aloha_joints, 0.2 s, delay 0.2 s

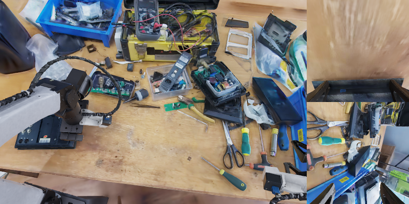R joints -13 47 39 -33 -24 -109, 271 -300 180, 76 25 -61, 58 18 80, 70. L joints -3 95 54 -52 -8 74, 255 319 23, -4 14 -99, -98 -22 1, 93. Camera 99 16 701, 41 10 -91, 24 -97 0
[-0.050, 1.650, 0.939, -0.910, -0.134, 1.292, 1.00, -0.223, 0.825, 0.679, -0.578, -0.422, -1.908, 0.75]

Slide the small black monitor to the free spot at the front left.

[0.170, 1.587, 0.880, -0.890, -0.241, 1.518, 1.00, -0.223, 0.825, 0.679, -0.578, -0.423, -1.908, 0.75]
